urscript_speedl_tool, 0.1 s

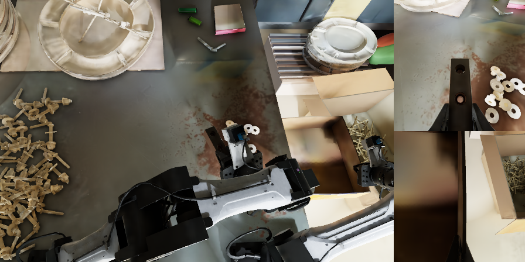R 601 792 262, -1 87 49, 99 -4 10, 3. L 121 610 233, -37 58 72, 89 2 45, 29. Camera 717, 8 90 43, 100 -9 0

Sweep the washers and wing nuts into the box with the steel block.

speedl(in_tool([0.000, 0.000, 0.000, 0.00, 0.00, 0.00]), a=5) # right
rq_move(255) # right
speedl(in_tool([-0.096, 0.017, 0.066, -0.01, -0.09, -0.02]), a=5) # left
rq_move(255) # left
